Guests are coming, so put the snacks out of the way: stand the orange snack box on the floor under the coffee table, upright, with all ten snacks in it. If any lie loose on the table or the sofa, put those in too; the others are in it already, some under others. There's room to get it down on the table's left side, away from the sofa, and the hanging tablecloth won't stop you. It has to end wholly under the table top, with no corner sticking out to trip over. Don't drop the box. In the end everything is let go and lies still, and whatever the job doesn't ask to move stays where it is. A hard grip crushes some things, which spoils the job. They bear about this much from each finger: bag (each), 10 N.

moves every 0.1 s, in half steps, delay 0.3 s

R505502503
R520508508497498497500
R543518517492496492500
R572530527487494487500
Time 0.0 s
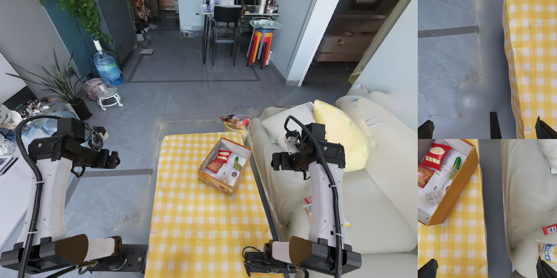C546 R578646349499587549600501500092 L401643351501588547600501495092

R597538531483490481500
R623540527483484477500
R644546521481480478500
R659558507477476479500
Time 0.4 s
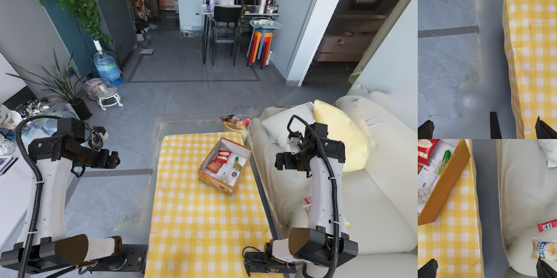C546 R588652351501591540600499499092 L401643351501588547600501495092

R670570492473472481500
R676580472472468484500
R676586454473464488500
R670590435474462494500
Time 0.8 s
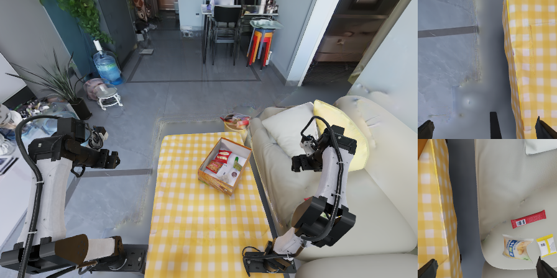C546 R614664352506596526600493502092 L401643351501588547600501495092

R658592419475462498500
R642590412478462501500
R623586409482464504500
R603578413487466505500
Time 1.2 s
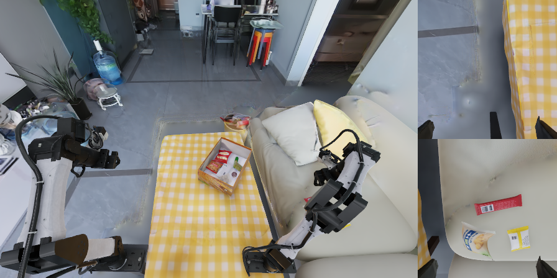C546 R642682340504599511599495513092 L401643351501588547600501495092

R583566422491470504500
R560550439493472504500
R541528464496478501500
R526510486500482498500
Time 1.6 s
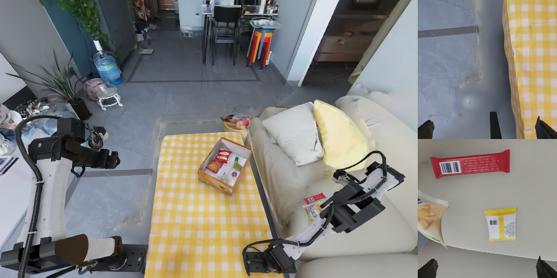C546 R659697323496600502597503523092 L401643351501588547600501495092

R516500500501486496500
R513498505501490496500
R513498505501494496500
R513498505501496496500
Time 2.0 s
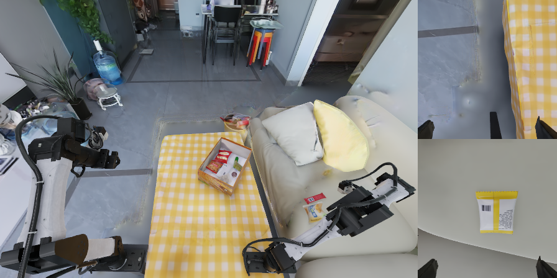C546 R663701318494600500595505529092 L401643351501588547600501495092

R513498505501496496500
R509500504
R504502501
hold
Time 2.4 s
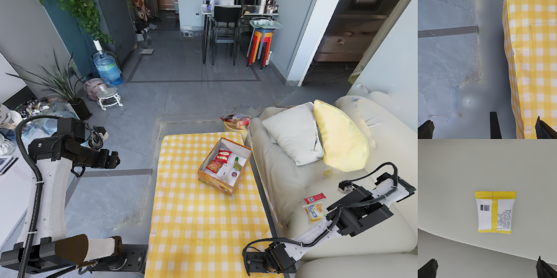C546 R664700318496600500595504531092 L401643351501588547600501495092

hold
hold
hold
hold
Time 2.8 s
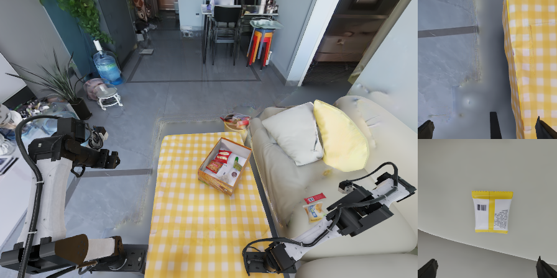C546 R665701318496600500595504532092 L401643351501588547600501495092

R505518503500500500485
R509538504500500500485
R505556503498500502492
R493570497497500507500
R482574494496500509500
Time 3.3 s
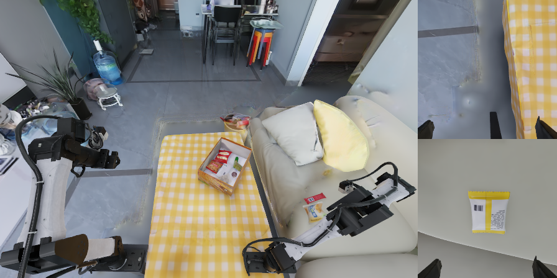C546 R667702320499600501595500532078 L401643351501588547600501495092

R480570492496500511500
R478554493496500509500
R480546492498500509500
R480542492497500507500
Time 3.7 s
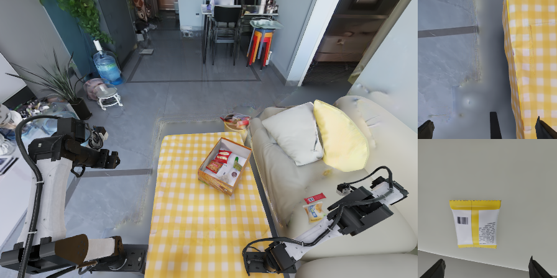C546 R669711320500600501595500532077 L401643351501588547600501495092

R480540492498500509500
R477538491496500509500
R478532493498500509500
R480530492497500507500
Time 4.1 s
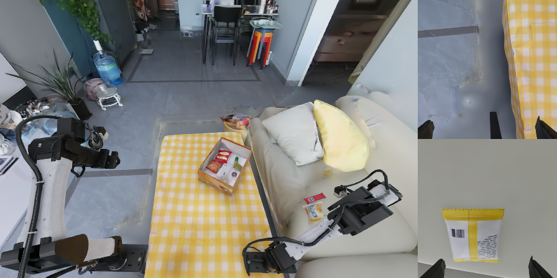C546 R669716320500600501595500532077 L401643351501588547600501495092

R480532492497500507500
R480534492498500509500
R478530493496500509500
R478526493498500509500
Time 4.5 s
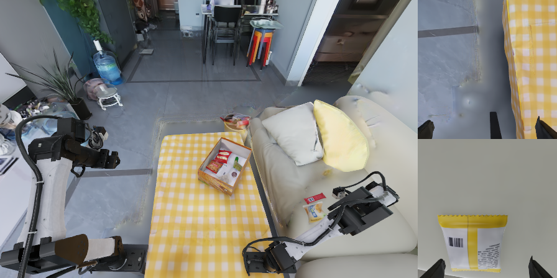C546 R669719320500600501595499532077 L401643351501588547600501495092

R480518492497500507500
R480516492497500507500
R480516492497500507500
R480516492497500507500
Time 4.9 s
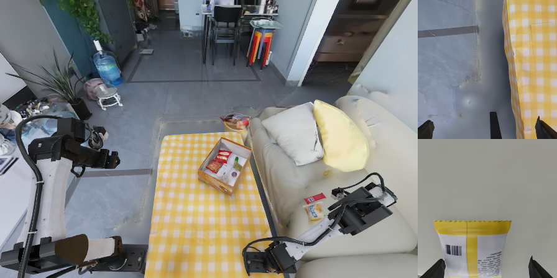C546 R669721320499600501595500532077 L401643351501588547600501495092

R482512494497500507500
R493504497
R494502499
R494502499
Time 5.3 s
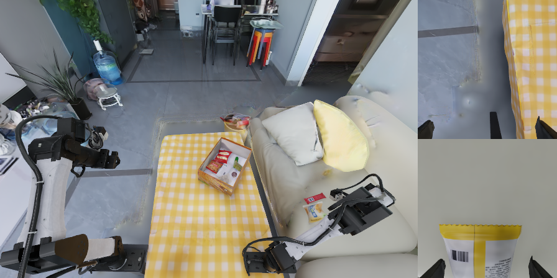C546 R667722319497600500595502532077 L401643350501588547600501495092

R494502499
R494502499
R496502499
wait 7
R494502499500502500495
R491504498500500500495
R489504496500502502495
R489504496500502502495
R491504498500500502495
R491504498500500502495
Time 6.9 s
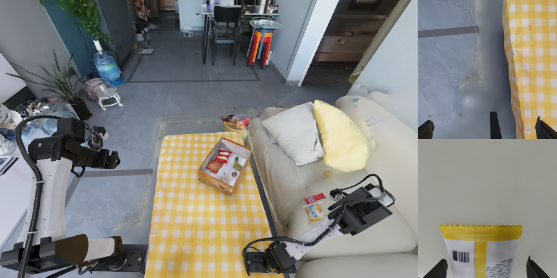C546 R667722319497600500595502532072 L401643350501588547600501495092

R491504498500502502495
R491504498500502500495
R494504499500500500495
R494504499500500502495
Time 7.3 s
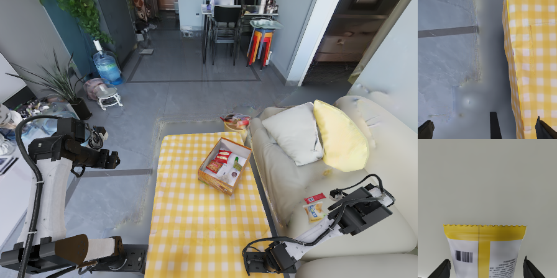C546 R667722319497600500595502532065 L401643350501588547600501495092

R494504499
R496504499
R496504501500500500509
R496504501
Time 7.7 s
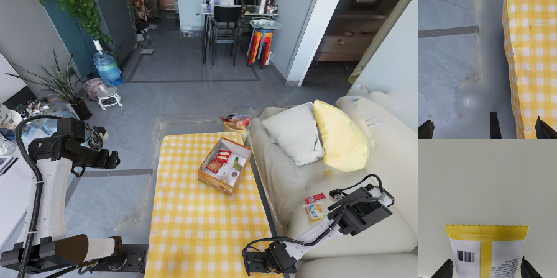C546 R666722319497600500595502532062 L401643350501588547600501495092

R496504499
R494504499
R496504499
R496504499
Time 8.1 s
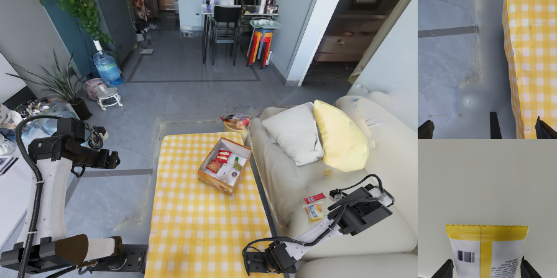C546 R666722319497600500595502532062 L401643350501588547600501495092

R496504501
R498504500
R498504500
R498504500
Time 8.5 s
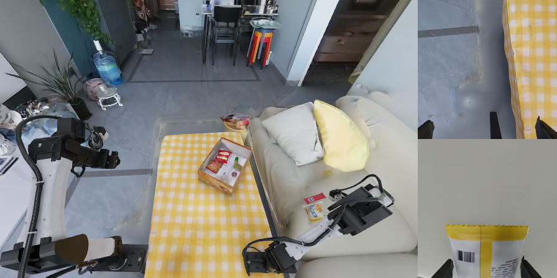C546 R666722319497600500595503532062 L401643350501588547600501495092

R498504500
R498504500
R498504500
R498504500
R498480500
R498456500
R500424502
R516394509505502493500
R539370518508502482500
R544358521509502477500
R541362517509502477500
R539370518511502477500
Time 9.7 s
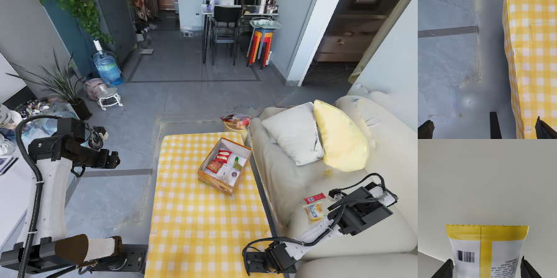C546 R661715317487599496594513532062 L401643350501588547600501495092

R535402517509500477500
R530430514510502479500
R523448511509502484500
R521450510507502484500
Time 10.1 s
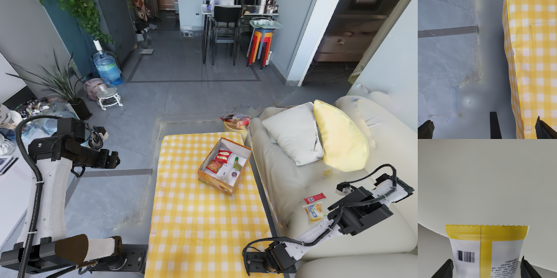C546 R663702318490599497594511532062 L401643350501588547600501495092

R521450512507502484500
R523452511509502484500
R516458509507500486500
R510468506504500491500
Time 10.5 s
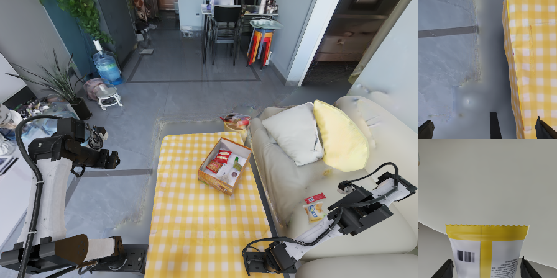C546 R664700318491600497594510532062 L401643350501588547600501495092

R507474505504500491500
R503484503
R498494500
R498504500
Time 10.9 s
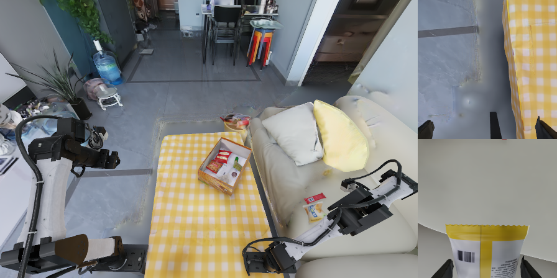C546 R666696319496600500595504532062 L401643350501588547600501495092

R498510500
R498510500
R498510500
R498510500
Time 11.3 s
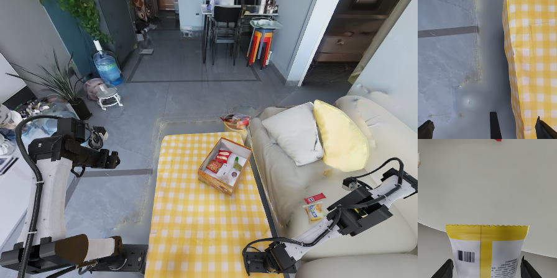C546 R666694319498600500595502532062 L401643350501588547600501495092

R496510501
R496508499
R498506500
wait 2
R497502507
R488502527500496502500
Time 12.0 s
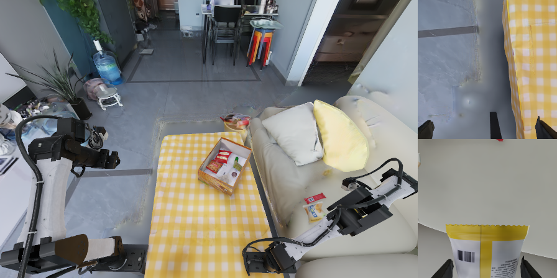C546 R665695319497600500595503532062 L401643350501588547600501495092

R470500558500492502500
R451498591500488502500
R428496617500484502500
R405494634500482500500
R381490644500480500500
R355488646498480500500
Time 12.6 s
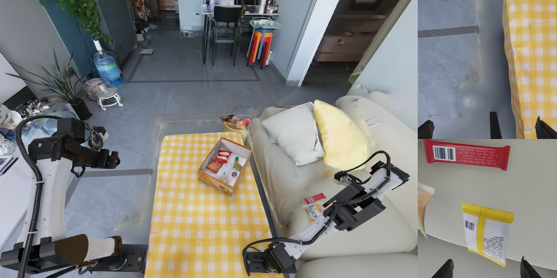C546 R658695333497600500592503540061 L401643350501588547600501495092

R333482640500480500500
R314478628500480500500
R296474612502478500500
R283472592502478498500
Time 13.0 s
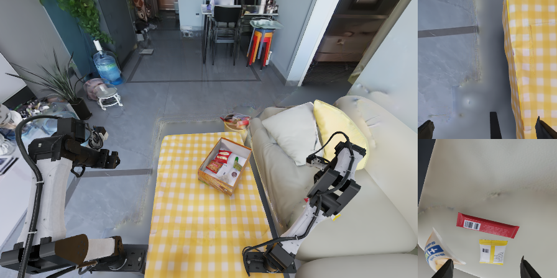C546 R635695360497600499583504556061 L401643350501588547600501495092

R276472569502480498500
R274474545502480500500
R281476521502482500500
R295476499502484500500
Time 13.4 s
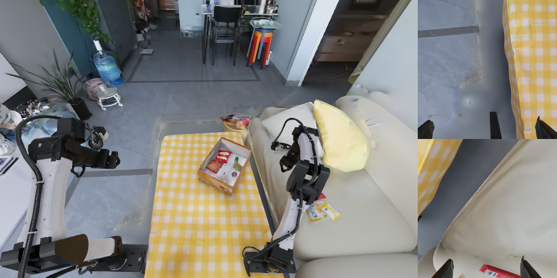C546 R596693380497600498570503571061 L401643350501588547600501495092

R312478483502486500500
R333478470500488500500
R359480464500490500500
R387480464502494500500
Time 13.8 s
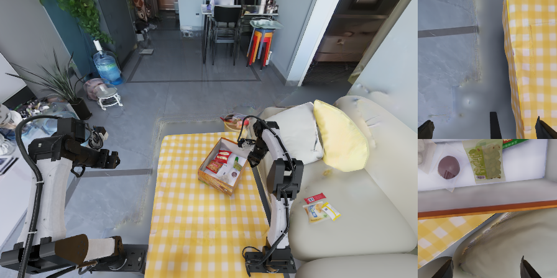C546 R557692383497600498557503582061 L401643350501588547600501495092

R419480469502498500500
R456480477502500500500
R485482489
R503484495
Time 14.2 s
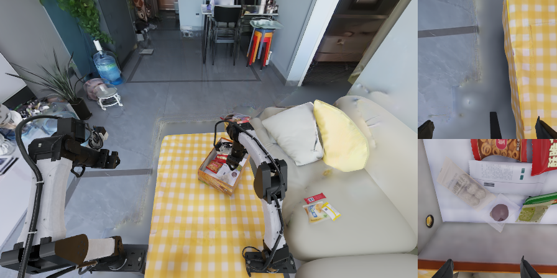C546 R534691377498600497549504587061 L401643350501588547600501495092

R505484497
R506484499
R506484499
R506484499
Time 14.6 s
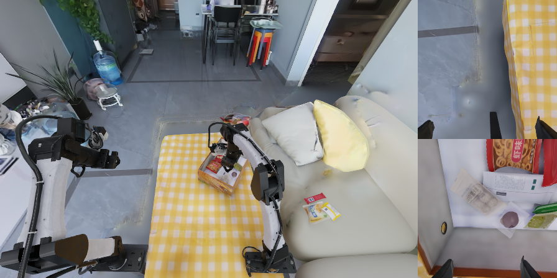C546 R531691376498600497550504587061 L401643350501588547600501495092

R506484499
R504488501
R504494501
R504500501
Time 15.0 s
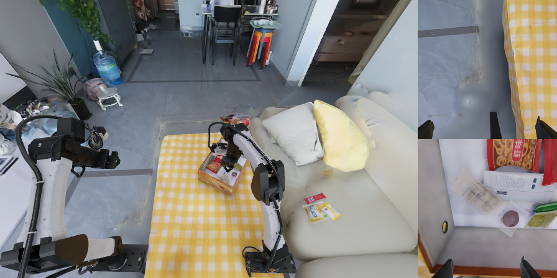C546 R531690376498600497550504587061 L401643350501588547600501495092

R503500503
R502500502
hold
hold
hold
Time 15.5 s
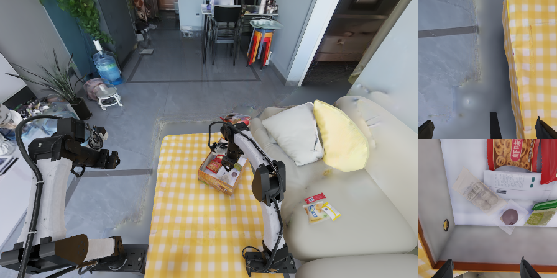C546 R531689375498600497550503587061 L401643350501588547600501495092

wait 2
R509500504502502500500
R533502509500508500500
R568504511500516500500
R611506512500524500500
R647508506500532500500
R671510494498534500500
R688514478498538500500
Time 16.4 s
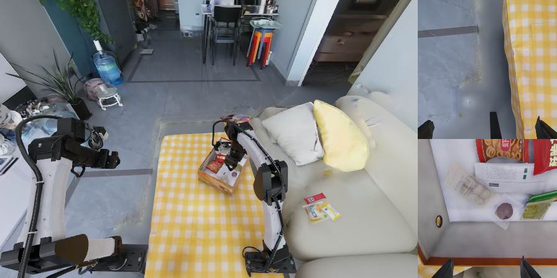C546 R541689378498600498557503582061 L401643350501588547600501495092

R697518457498540500500
R700520434498542500500
R697520410498542500500
R684520391498542500500
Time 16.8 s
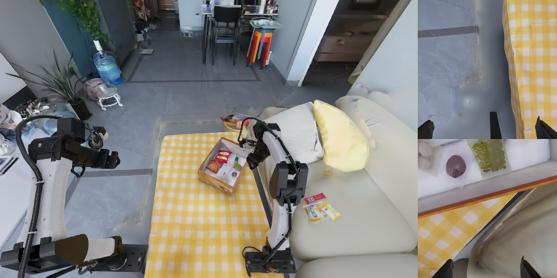C546 R573690376497600499578503563061 L401643350501588547600501495092

R667522376496540501500
R644524367496538501500
R621526364498536502500
R595526366498532502500
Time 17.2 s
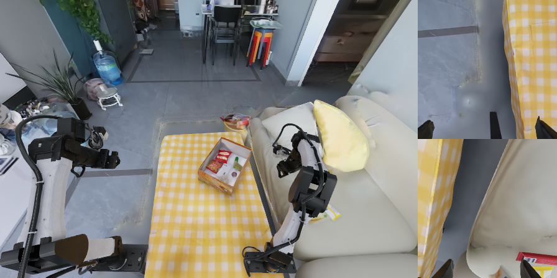C546 R608692359498600500594502535061 L401643350501588547600501495092

R570524375498528502500
R548522395498522502500
R529520420498514502500
R513518448499506504500
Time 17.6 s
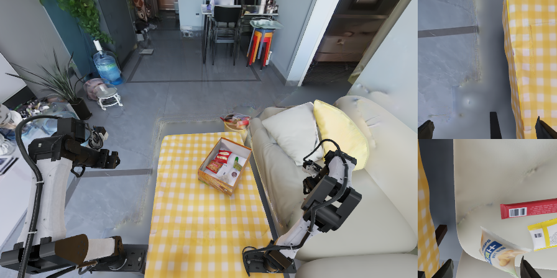C546 R629695336498600501600502509061 L401643350501588547600501495092

R501514475
R496512491498494502500
R491512496498494502500
R491512496498494502500
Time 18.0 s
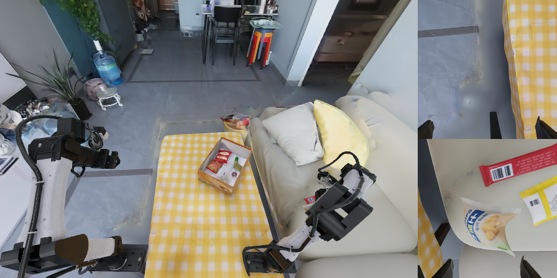C546 R634696325498600501600502500061 L401643350501588547600501495092

R491512496
R493512495
R493508497
R496506499
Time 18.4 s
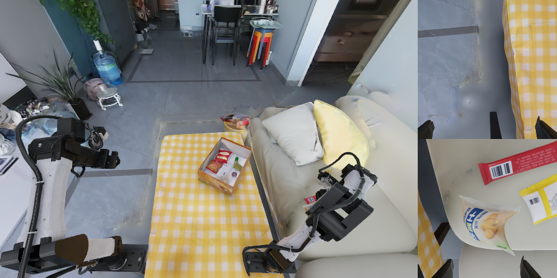C546 R634696325498600501600502501061 L401643350501588547600501495092

hold
hold
hold
hold
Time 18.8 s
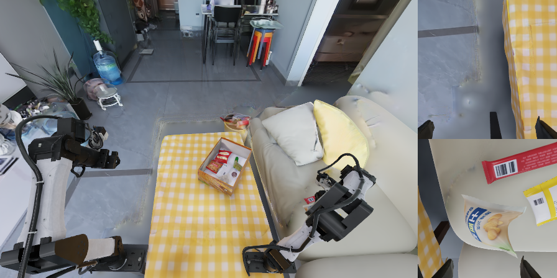C546 R633697325497600500600503502061 L401643350501588547600501495092

R500504500500498500531
R502510498500494500531
R502522498500496502515
R502530498
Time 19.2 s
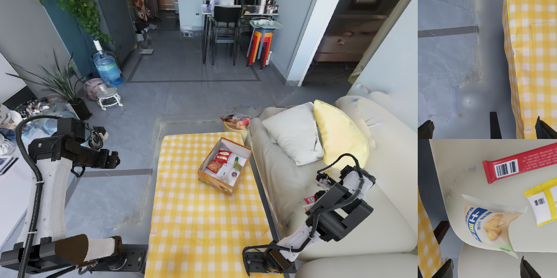C546 R633698325497600500600503503076 L401643350501588547600501495092

R499548496
R497560497
R495550495
R495548495497500507500
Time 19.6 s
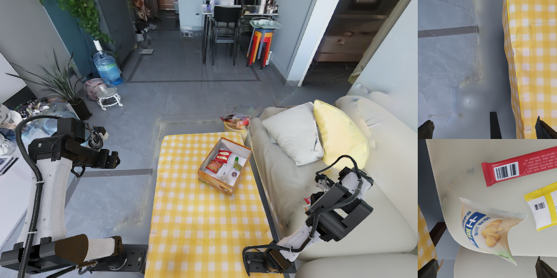C546 R634701325499600501600501505091 L401643350501588547600501495092

R497552497497500507500
R494558493495500507500
R492552494496502509500
R492546492494502510500
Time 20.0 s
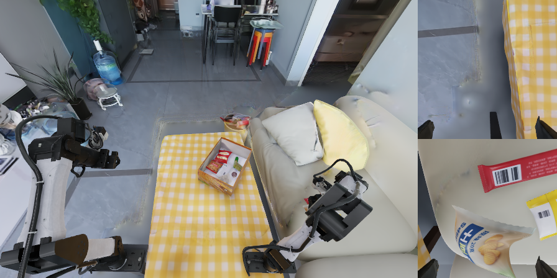C546 R634707325501600503600499506091 L401643350501588547600501495092

R495540495496502509500
R497540495495502507500
R494542493495502507500
R494542493496502509500
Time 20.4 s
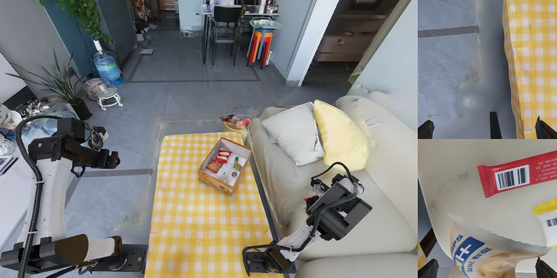C546 R634711325500600502600500506091 L401643350501588547600501495092

R494542493496502509500
R494536493496502509500
R492530494496502509500
R495526495495502507500
